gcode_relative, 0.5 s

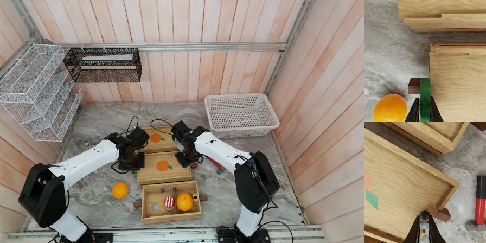R 291 -92 98, 14 9 -99, 56 -83 0, 11. L 273 133 93, 16 1 -99, 7 -100 0, 11. Camera -119 -62 882, 63 -1 -77, -2 -100 0

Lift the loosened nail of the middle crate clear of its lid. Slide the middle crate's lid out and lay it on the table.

T1 G91 G1 X-2.9 Y-2.4 Z24.9 A-0.6 B0.5 C0.0 S4.9
T2 G91 G1 X0.0 Y0.4 Z0.0 A0.0 B0.0 C0.0 S4.5
